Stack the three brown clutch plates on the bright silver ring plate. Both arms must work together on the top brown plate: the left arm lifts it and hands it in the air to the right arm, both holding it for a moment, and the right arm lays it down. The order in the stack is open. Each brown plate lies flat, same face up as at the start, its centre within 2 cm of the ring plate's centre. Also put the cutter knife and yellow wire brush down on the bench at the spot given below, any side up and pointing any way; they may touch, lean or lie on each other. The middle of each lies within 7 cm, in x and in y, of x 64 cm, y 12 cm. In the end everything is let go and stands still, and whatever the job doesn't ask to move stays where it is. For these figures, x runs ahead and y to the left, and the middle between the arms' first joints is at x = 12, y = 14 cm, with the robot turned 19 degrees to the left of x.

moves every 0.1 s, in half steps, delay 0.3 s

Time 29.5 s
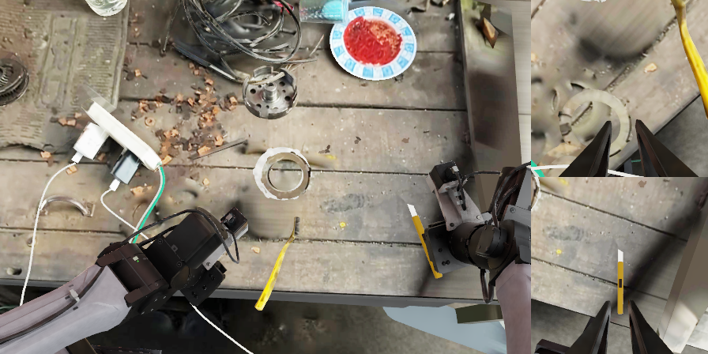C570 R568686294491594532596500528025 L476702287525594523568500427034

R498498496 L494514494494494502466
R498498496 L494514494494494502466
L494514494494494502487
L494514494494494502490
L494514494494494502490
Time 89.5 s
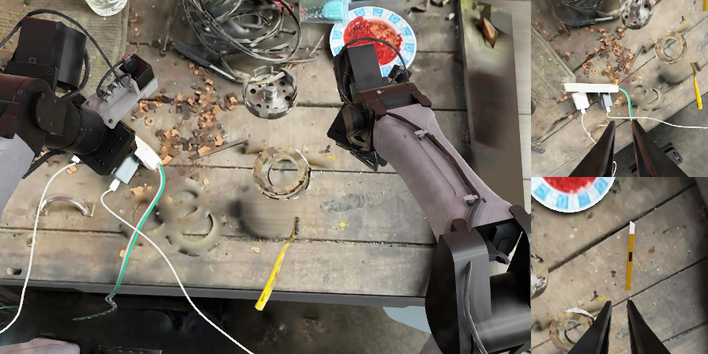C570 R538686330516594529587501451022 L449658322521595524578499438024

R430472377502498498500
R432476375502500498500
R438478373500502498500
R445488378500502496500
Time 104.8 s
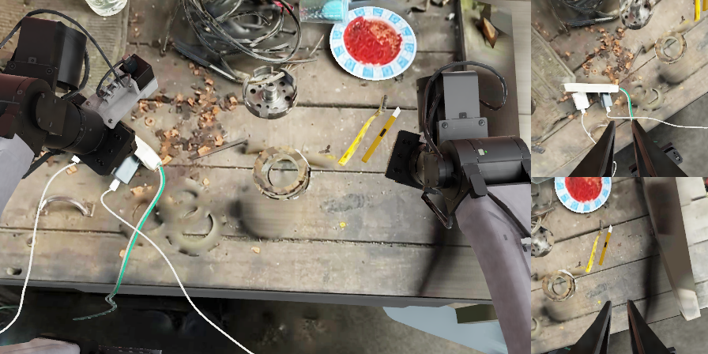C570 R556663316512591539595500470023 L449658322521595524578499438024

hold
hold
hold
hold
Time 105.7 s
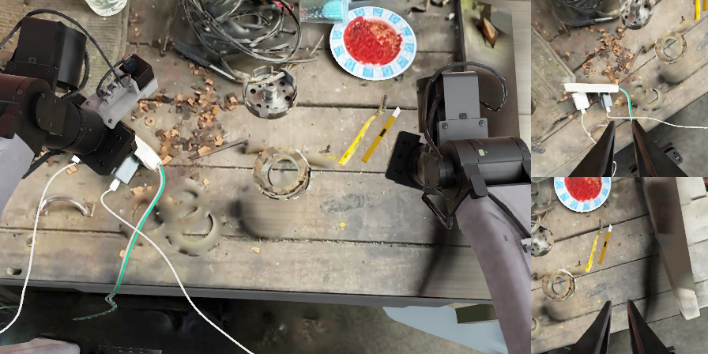C570 R556663316513591539595500470023 L449658322521595524578499438024

done
